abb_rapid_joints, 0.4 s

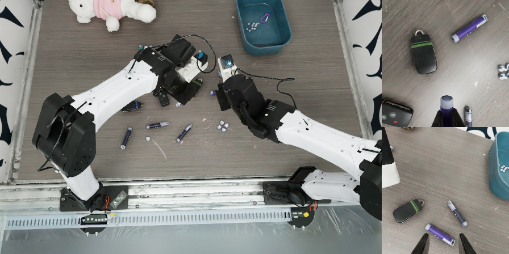R joints 44 77 43 -7 24 11, 314 -97 132, 77 18 -61, 32 -94 12, 32. L joints -40 106 82 -48 10 3, 296 18 92, 11 -33 -94, -70 -69 16, 11. Camera -44 26 861, 29 -2 -96, -3 -100 1
T_ROB_R: MoveAbsJ [44.4,77.5,43.1,-6.9,24.4,10.8], vmax, fine, tool0;
T_ROB_R: g_MoveTo 31.7;
T_ROB_L: MoveAbsJ [-40.5,105.7,81.6,-48.1,10.5,2.9], vmax, fine, tool0;
T_ROB_L: g_MoveTo 11.3;

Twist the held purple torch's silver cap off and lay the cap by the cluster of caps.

T_ROB_R: MoveAbsJ [61.7,90.6,54.9,-5.9,36.5,16.7], vmax, fine, tool0;
T_ROB_R: g_MoveTo 32.2;
T_ROB_L: MoveAbsJ [-30.4,121.7,106.4,-72.1,13.5,-40.4], vmax, fine, tool0;
T_ROB_L: g_MoveTo 0.0;
